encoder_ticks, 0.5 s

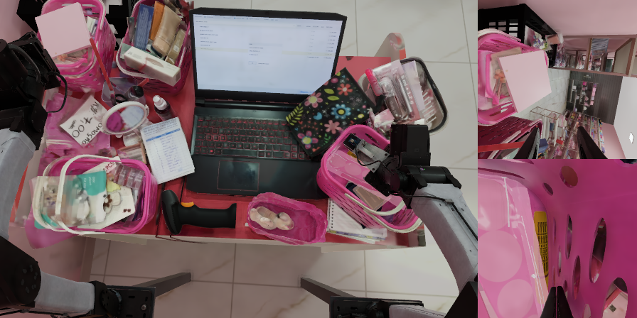R joints 1 92 54 -30 6 -54, 349 -322 66, 37 -10 -92, 73 -58 36, 3. L joints 13 102 79 1 -5 -91, 531 446 262, 88 29 -37, 36 10 93, 40. Camera 125 -13 860, 28 4 -96, 4 -100 -3
2060,3094,2657,1708,2119,1437,3,2196,3205,2947,2055,1992,1007,40

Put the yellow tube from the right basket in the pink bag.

2064,3103,2627,1743,2116,1437,22,2196,3205,2947,2055,1992,1007,40
